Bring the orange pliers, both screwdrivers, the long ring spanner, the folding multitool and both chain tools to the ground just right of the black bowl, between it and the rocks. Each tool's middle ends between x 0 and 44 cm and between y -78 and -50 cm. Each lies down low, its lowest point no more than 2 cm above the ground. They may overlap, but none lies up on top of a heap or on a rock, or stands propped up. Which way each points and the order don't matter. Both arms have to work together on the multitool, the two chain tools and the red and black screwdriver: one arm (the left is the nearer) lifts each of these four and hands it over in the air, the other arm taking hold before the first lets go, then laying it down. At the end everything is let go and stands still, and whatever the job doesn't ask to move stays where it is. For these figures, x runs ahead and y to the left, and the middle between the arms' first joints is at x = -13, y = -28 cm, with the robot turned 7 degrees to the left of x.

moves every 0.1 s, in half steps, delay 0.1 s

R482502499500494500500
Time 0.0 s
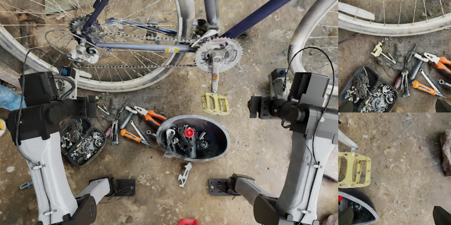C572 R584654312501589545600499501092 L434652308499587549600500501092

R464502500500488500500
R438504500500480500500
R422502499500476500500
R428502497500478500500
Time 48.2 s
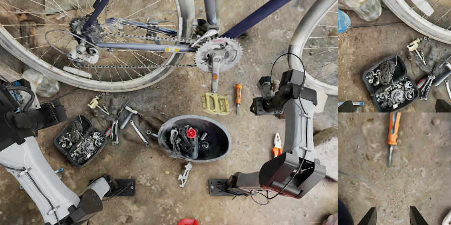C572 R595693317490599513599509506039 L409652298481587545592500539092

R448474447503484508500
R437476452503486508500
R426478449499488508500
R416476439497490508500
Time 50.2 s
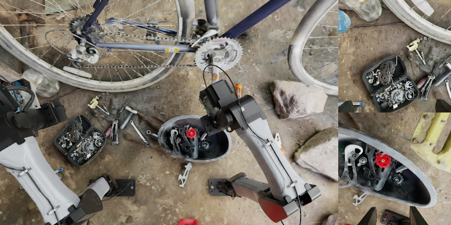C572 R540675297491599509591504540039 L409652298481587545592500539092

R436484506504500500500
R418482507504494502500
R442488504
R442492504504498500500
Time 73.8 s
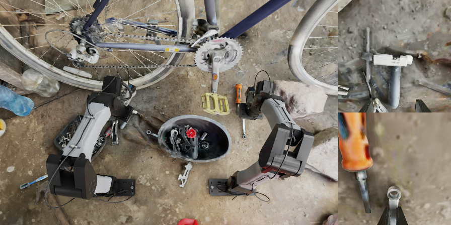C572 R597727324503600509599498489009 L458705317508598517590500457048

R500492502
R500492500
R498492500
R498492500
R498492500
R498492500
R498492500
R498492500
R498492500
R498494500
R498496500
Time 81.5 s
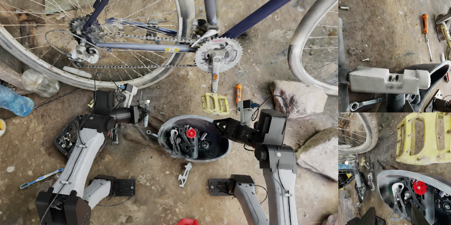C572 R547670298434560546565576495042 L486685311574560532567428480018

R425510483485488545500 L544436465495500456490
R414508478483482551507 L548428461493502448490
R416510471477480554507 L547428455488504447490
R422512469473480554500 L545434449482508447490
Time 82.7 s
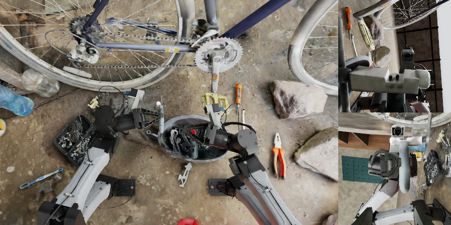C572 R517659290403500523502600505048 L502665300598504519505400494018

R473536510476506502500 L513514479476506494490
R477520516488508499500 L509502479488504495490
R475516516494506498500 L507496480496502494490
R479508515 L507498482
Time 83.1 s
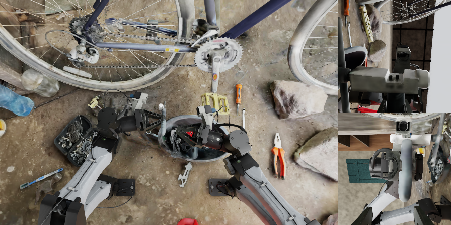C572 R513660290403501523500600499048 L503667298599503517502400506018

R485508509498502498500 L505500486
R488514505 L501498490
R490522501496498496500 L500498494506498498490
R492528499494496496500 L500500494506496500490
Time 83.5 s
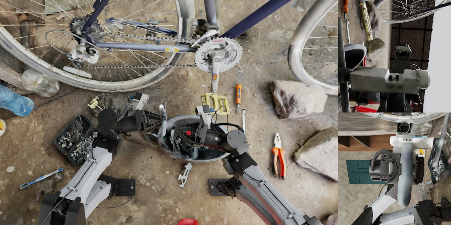C572 R512660290403500524500600500048 L503667298599502516501400507018

R492534497492496495500 L498502496506496500490
R492534497492496495500 L498502496506496500490
R494532498492498495500 L498500496506496500490
R494532498492498495500 L500500494506496500490
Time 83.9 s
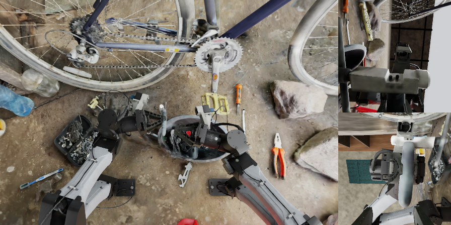C572 R512660290403500524500600500048 L503667298599502516501400508018

R494532498492498495500 L500498494506496500490
R494530498494498494500 L498498494506496500490
R494530498494498494500 L498498494506496500490
R494530498494498496500 L498498494508496499490
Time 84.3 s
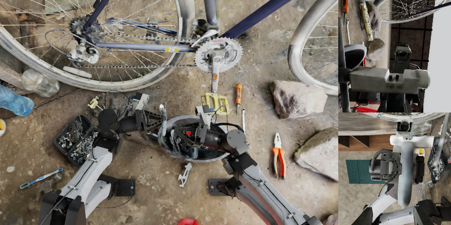C572 R512660290403501524500600499048 L503667298599502516501400508018

R494528498494498496500 L500498494508496499490
R494530498494498496500 L500498494506496500490
R494530498494498494500 L498498494508496499490
R494532498494498494500 L498498494508496499490
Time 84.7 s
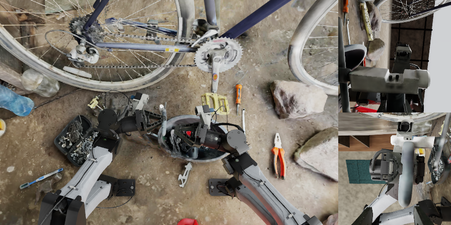C572 R512660290403500524500600499048 L503668298599503516501400508018

R494530498494498494500 L498498494506496500490
R494530498494498496500 L500498494508496499490
R494530498494498496500 L500498494508496499490
R473526510494500496500 L498498494508496499490
R457526519494504496500 L498498496508496499490
R459524519492504495500 L498498494508496499490
R461512521496508496500 L500498494508496499490
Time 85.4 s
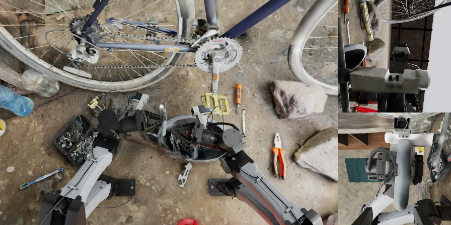C572 R508663290402502522502600497048 L503668298599503516501400508018

R461504517500506498500 L500496494508496499490
R459510515498506498500 L498496494508496499490
R465512512498506498500 L498496494508496499490
R469512512498506498500 L498496494508496499490
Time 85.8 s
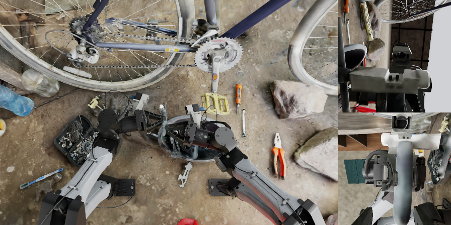C572 R503662291403502522501600497048 L503668298599503516501400508018

R473512512498506498500 L500496494508496499490
R477512512 L500496494508496499490
R486512505498502498500 L498494496508496499490
R494512498498498498500 L498494496508496499490
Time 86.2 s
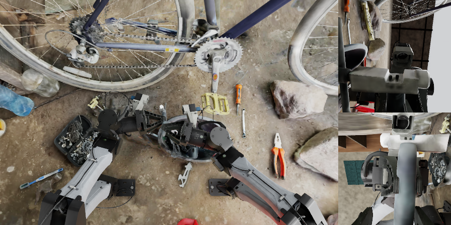C572 R501662292403502523501600497048 L503668298599503516501400509018

R498512494 L498492496508496499490
R498512494498498498460 L498492496508496499490
R498512494498498498460 L498492496508496499490
R496504496500498500471 L498496498508496499490
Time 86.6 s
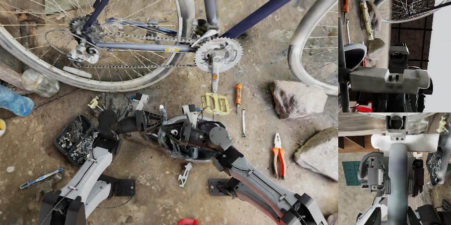C572 R501664291403505523504600495020 L503667298599502516501400507018

R496498496502498502480 L500498498506496500490
R496498496502498502480 L500500498506496500490
R496498496502498502480 L498500498506496500490
R496498496 L498500498506496500490
R496498496 L498500498506496500490
L500500498506496500490
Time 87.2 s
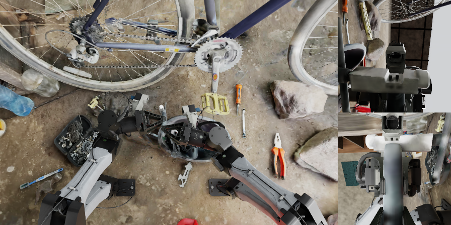C572 R501664291403504523503600495020 L503667298599502516501400507018

hold
L498504498
L500504498
L500504496
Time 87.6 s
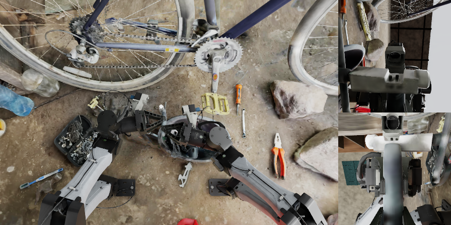C572 R501664291403504523503600496020 L503667298599501516500400505018

L500506496
L500506496
L500506496
L500506496
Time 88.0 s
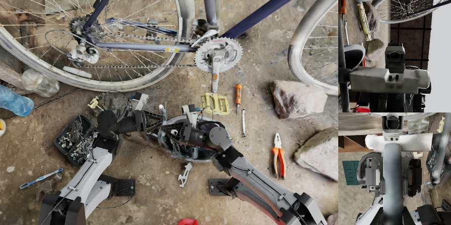C572 R501664292403503523503600496020 L503667298599501516500400505018

L500506496
L500504498
hold
hold
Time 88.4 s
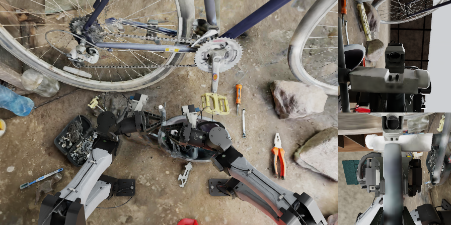C572 R500664291403504522503600496020 L503667297599501517500400505018

hold
L502502500502500502528
L502502500502500502528
L502502500500500500522
R504502506
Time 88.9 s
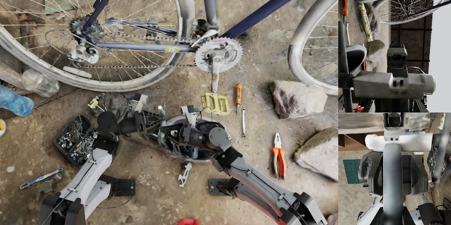C572 R500663290402503521502600495020 L503668298598502518501400504045

R504502506
R502502506 L502494500
R502502506 L502494500
R504502506 L502494500
R526508504 L482498499496502500500
R548512501500504496490 L462502499492504501500
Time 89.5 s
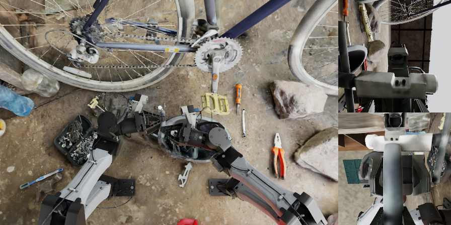C572 R500663290402503521502600496020 L503668297598502518501400504045

R568494504509508489490 L448500505500498506500
R577474509521510485490 L446496506511496511500
R557464508527506488490 L464482502521498509500
R551456507533506484490 L475484510529492516500
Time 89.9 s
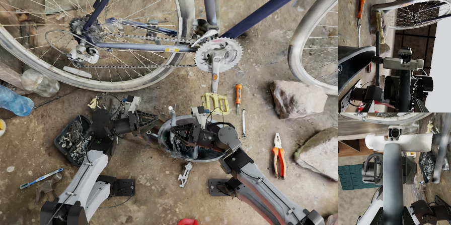C572 R511665292404511527510599494020 L495673299597509523506401511045

R556460502534508474490 L479498517526486526500
R572464499538514465490 L481512513529484538500
R578458499544516463490 L481510513535486544500
R582460495545516459490 L475506514539488548500
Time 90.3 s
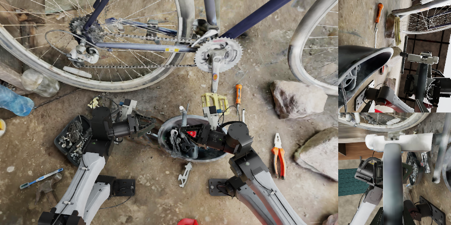C572 R521665290409528532528596496020 L492680297593526527523404515045

R586468496543518457490 L469504516537488550500
R590478498541520453490 L457504519533488552500
R592484498539520451490 L447502522530488552500
R564482504534514464490 L460490525526492536500
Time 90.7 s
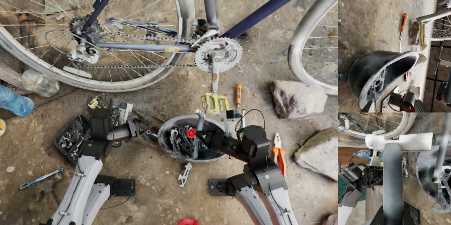C572 R534665287421544543549587499020 L487687295581548533547413511045

R566486504532512462490 L457488523524492536500
R576498497523516456490 L449494515517492541500
R564498500520514465490 L459486517516494531500
R564500500520512463490 L453486517518496535500
